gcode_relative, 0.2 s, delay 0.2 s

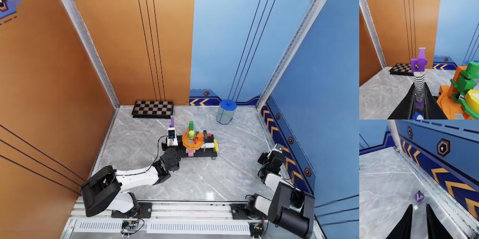R 275 -469 77, 70 -51 -51, -59 -81 0, 26. L 316 101 257, 100 7 3, 7 -100 0, 15. Camera -131 52 897, 64 1 -77, 1 -100 -1

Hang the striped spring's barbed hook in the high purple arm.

T2 G91 G1 X-0.5 Y-1.3 Z0.8 A-0.1 B0.0 C-0.5 S0.0
